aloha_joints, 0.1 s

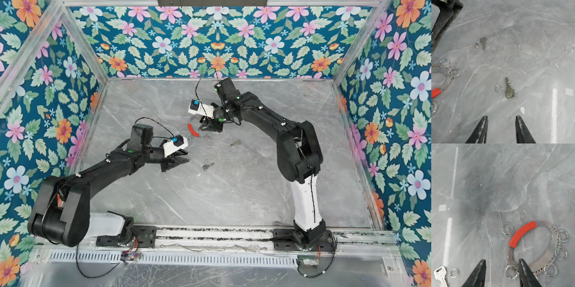R joints 32 123 102 -37 -34 -42, 392 56 120, 6 70 -71, 100 -9 0, 33. L joints -14 78 35 -7 46 40, 265 110 99, 23 -80 -55, -96 -28 1, 28. Camera -117 -24 879, 49 3 -87, 2 -100 -2
[-0.249, 1.356, 0.606, -0.125, 0.811, 0.705, 0.31, 0.553, 2.138, 1.778, -0.642, -0.589, -0.735, 0.35]

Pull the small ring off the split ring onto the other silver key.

[-0.248, 1.350, 0.611, -0.129, 0.823, 0.708, 0.32, 0.553, 2.161, 1.777, -0.642, -0.588, -0.735, 0.37]
